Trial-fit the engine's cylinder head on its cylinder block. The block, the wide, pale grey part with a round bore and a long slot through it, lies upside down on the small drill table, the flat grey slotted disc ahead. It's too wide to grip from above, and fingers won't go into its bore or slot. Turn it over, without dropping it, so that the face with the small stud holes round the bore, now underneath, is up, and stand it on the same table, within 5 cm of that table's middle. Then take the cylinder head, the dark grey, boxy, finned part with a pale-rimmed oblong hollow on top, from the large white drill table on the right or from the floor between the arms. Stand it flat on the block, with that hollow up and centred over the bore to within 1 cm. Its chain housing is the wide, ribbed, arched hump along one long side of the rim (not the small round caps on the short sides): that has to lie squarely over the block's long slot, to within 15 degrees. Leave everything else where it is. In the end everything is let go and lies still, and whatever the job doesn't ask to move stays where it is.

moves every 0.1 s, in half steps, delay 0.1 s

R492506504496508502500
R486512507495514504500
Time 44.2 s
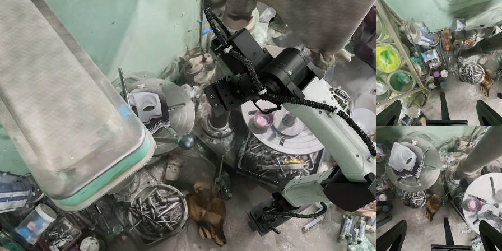C566 R524665342477587543586498551094 L393667268478589540587500549094

R466530518487534508500
R452544528481552514500
R434556538478570519500
R425558544478582522500
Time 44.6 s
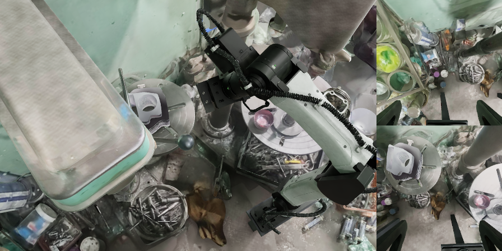C566 R520671344481591538593504537094 L393667268478589540587500549094

R423554547479590524500
R421546551482594527500
R420540552484596528500
R419540547483594529500
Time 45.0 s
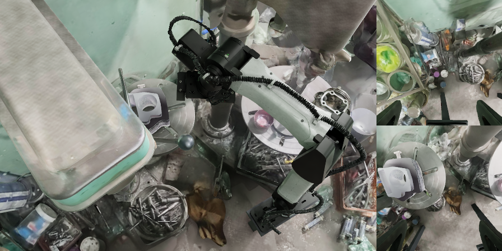C566 R509683350490595530599512496094 L393667268478589540587500549094

R418546544480594527500
R419550540477594528500
R415552537474592528500
R416556533472592527500
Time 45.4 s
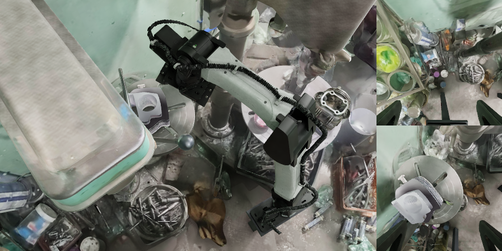C566 R497692359492597524586519452094 L393667268478589540587500549094

R421552529472588527500
R427550526472584524500
R446538517476568518500
R462528511481552514500
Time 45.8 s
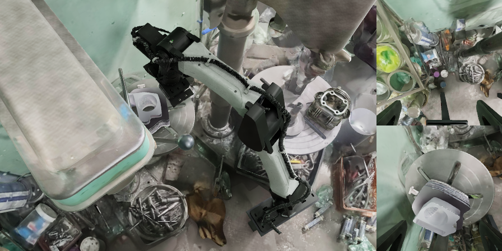C566 R484701365489598517557520420094 L393667268478589540587500549094

R481514499486534507500
R492506494489520505500
R496502495493512503500
R500504493494508498500
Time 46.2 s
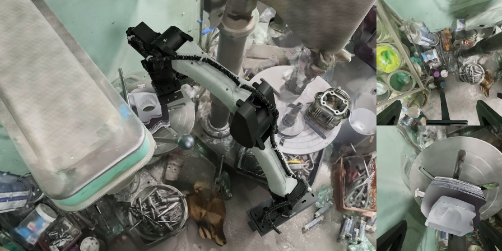C566 R481703367486598515542519411094 L393667268478589540587500549094

R500506493494504498500
R502506494494504498500
R501506496494504498500
R499506494
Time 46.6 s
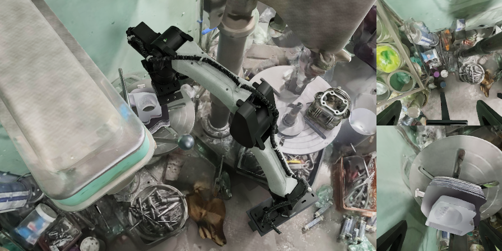C566 R480703367486598515541519411094 L393667268478589540587500549094

R500506493
R502506494
R502508494
R502506494
R502506494
R500506493
R502506494
R502506494
R502508494
R499516490493500496500
R498524489493500493500
R497540483489500491500
R496556481487500487500
R494564477486498486500
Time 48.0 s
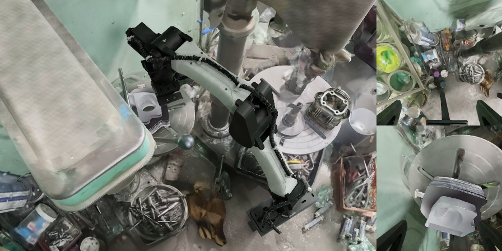C566 R480705367487598514540518410094 L393667268478589540587500549094

R493568474484498484500
R493566474486498486500
R492560476486500486500
R489550476489500488500
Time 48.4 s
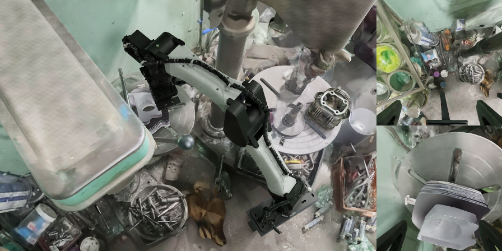C566 R479712366491599510542512410094 L393667268478589540587500549094

R484544477489500491500
R481528478493500493500
R476526479493500496500
R478526478493500496500
